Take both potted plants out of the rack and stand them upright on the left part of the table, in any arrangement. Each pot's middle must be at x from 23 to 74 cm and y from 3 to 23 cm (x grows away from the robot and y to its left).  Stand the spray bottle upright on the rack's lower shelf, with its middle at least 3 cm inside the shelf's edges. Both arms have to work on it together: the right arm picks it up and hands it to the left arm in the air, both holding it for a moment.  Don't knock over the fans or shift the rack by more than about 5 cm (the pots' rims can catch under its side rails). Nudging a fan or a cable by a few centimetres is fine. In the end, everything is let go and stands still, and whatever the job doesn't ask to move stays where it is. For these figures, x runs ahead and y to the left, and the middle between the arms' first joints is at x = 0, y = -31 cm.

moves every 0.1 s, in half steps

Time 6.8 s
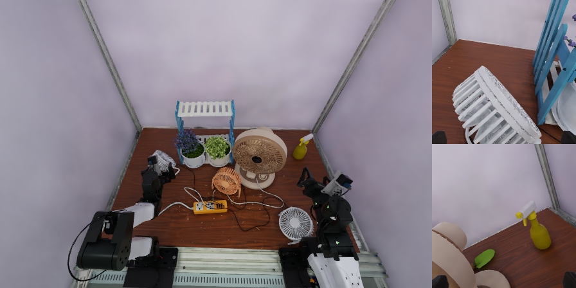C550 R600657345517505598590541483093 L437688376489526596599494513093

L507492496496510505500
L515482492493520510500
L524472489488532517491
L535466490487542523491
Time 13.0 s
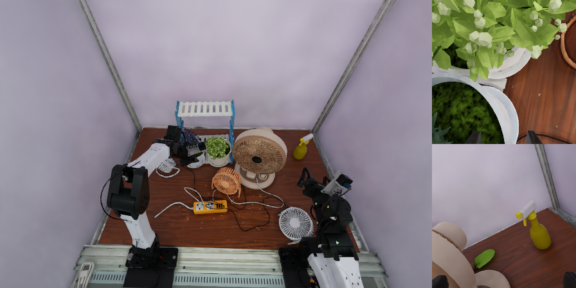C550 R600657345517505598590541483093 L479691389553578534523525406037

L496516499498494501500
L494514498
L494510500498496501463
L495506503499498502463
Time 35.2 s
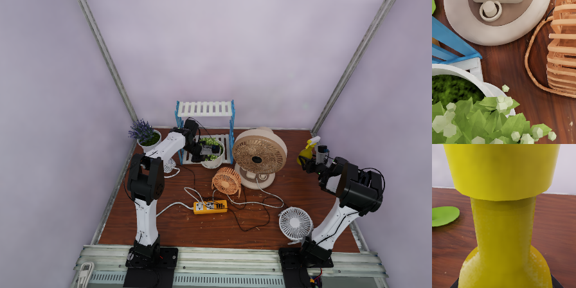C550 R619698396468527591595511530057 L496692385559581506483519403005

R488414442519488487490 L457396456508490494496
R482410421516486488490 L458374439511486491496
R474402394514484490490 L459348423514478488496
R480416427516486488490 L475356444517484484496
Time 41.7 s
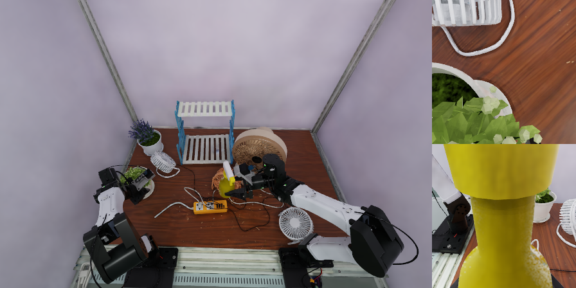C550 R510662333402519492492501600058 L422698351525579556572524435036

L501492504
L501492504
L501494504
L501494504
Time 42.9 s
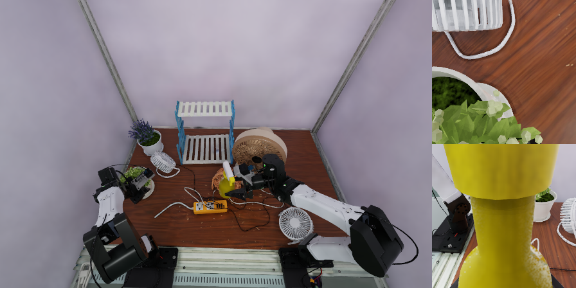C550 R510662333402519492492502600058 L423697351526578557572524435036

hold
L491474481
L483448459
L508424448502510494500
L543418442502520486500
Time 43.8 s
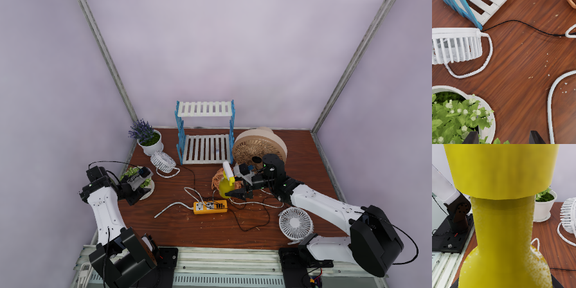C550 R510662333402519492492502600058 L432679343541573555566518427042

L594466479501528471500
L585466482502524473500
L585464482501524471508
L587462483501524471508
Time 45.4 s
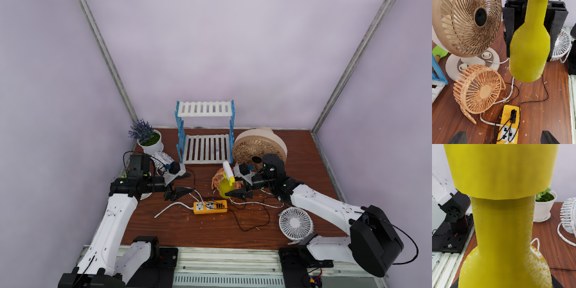C550 R510662333402519492492502600058 L483656334591536521522500403060

L590430488500528465508
L583416488503528463508
L553436497502516471500
L527462506501506482500
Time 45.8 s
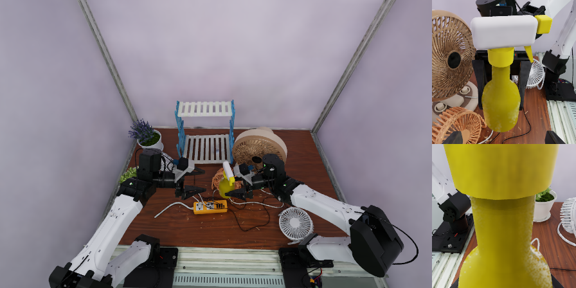C550 R510662333402519492492502600058 L494645330597521507508498400067

L510486514500500492500
L505500512
L503506509
L503508509
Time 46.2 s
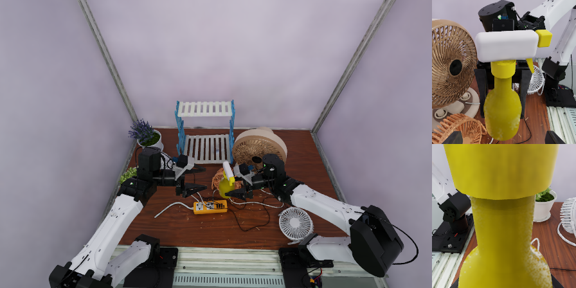C550 R510662333402519492492502600058 L495643331598519507508498400067

L502510507
L501508504
L501506502
hold
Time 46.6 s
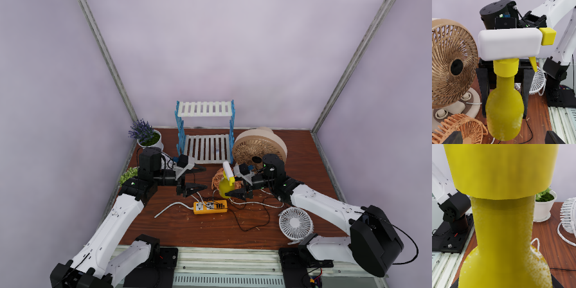C550 R510662333402519492492502600058 L495644332598518508508498400067

hold
L529506502499504496500
L557510505500508492500
L552508508500506494500
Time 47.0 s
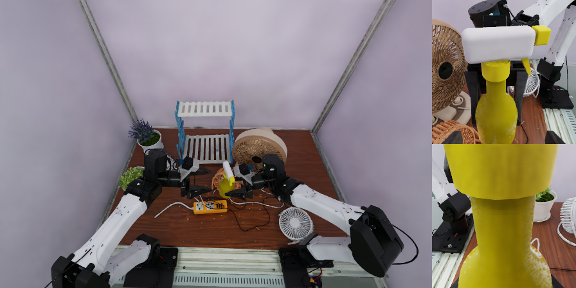C550 R510662333402519492492502600058 L501647330599517501501496400067

L547498517504498495500
L542488519508492494500
L535488515507492496500
L535496517505492497500
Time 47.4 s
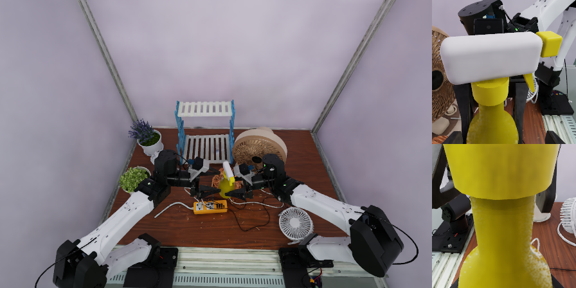C550 R510662333402519492492502600058 L508647330599515499500497400067

L529498521502490499500
L531498516502492499500
L521498515502492499500
L516496515504492499500
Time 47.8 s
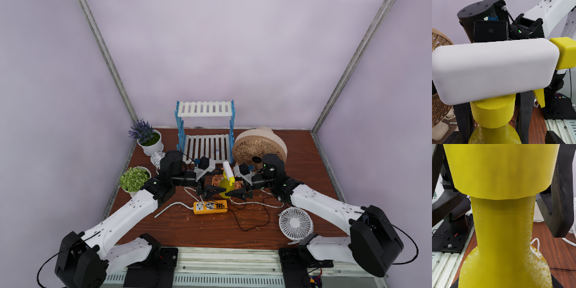C550 R510662333402519492492502600058 L512647331599515500500497400067

L514496515504492499500
L517498514502492499500
L517498512502492499500
L517496514502492499500
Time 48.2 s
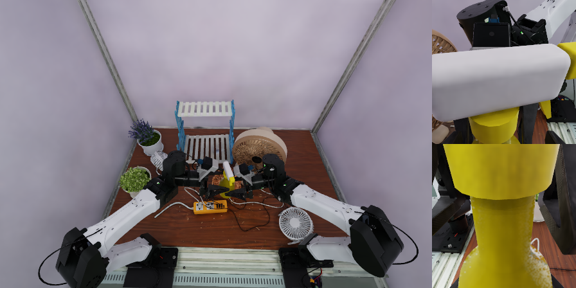C550 R510662333402519492492502600058 L515648331599515500501497400067

L515498513502494501500
L510498514502494501500
L505494512502494499500
L503490511504494499500
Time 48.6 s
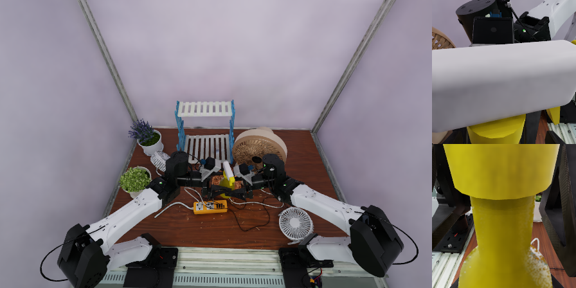C550 R510662333402519492492502600058 L516649332599516501501496400067

L501488511505494497500
L501490509504494499500
L501490509504494499500
L500490506504496499460
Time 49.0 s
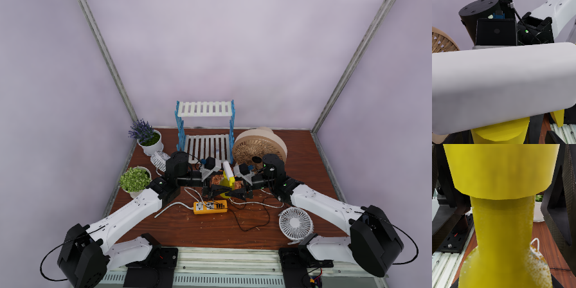C550 R510662333402519492492502600058 L516649332599516502503497400059

L500490506502498499460
L499490504502498499460
L500490500502500499460
L499490502502500499460
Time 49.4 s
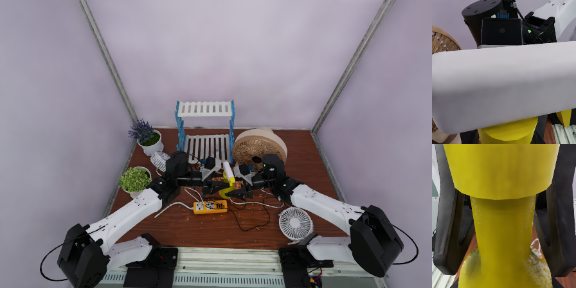C550 R510662333402519491492502600058 L516649333599516503504497400042

L499490502502500499460
L500492500
L500492500
L500492500
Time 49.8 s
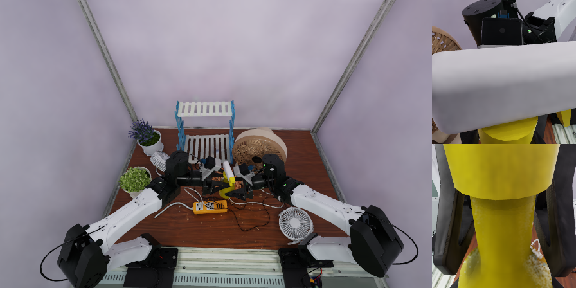C550 R510662333402519491492502600058 L516648333599516504504497400042

L500492500
L500494500
L500494500
L500494500
L500494500
L500494500
L500494500
L500494500
L500496500
L500496500
L500496500
R501502498500500500531 L500496500
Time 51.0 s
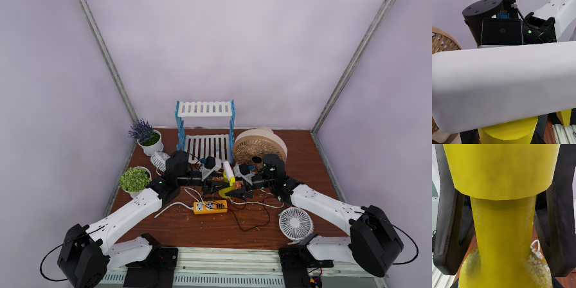C550 R510661333402519492492502600059 L516648333599516504504498400042

R501504498500500500531 L500496500
R501502498500500500526 L500496500
R501502496 L499510498
R500502494 L499518498494500505490
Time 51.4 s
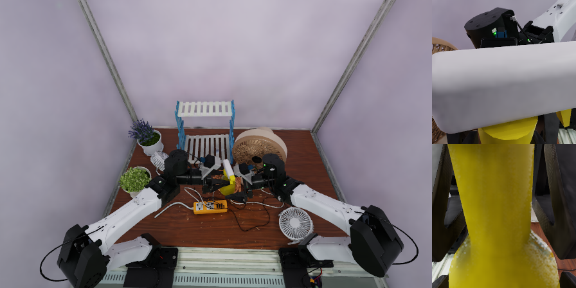C550 R510662334402519494494501600087 L517645333599513504504501400042

R500502494 L499520498493500504490
R520498496 L470520503493498504490
R540494498 L438522510494494505490
R545490497 L434522509494494505490
R554484494 L443528522494490505490
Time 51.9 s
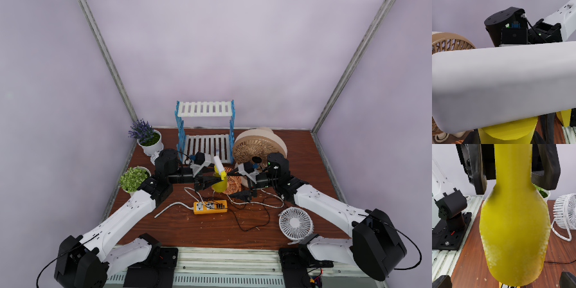C550 R515661335402520495495502600087 L508644337599512511511501401042

R558484488501494502500 L455536537493486504490
R564486488500494500500 L454544555493478504490
R567486487500492500500 L452542569493472504490
R567484485499490502500 L457536573497472503490
